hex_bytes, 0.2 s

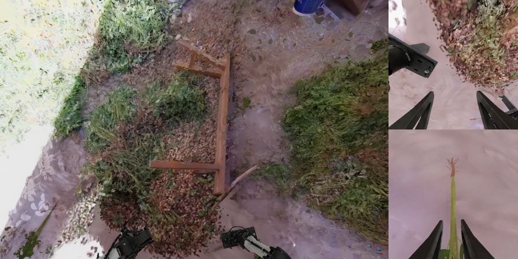R 346 1456 -262, -30 69 -66, -92 0 40, 32. L -296 1262 -57, -1 100 -1, 70 1 71, 75. Camera 1520, 0 89 45, 100 0 0

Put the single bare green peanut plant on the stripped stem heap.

7FA7FF800800800800FFF800800800800800800347
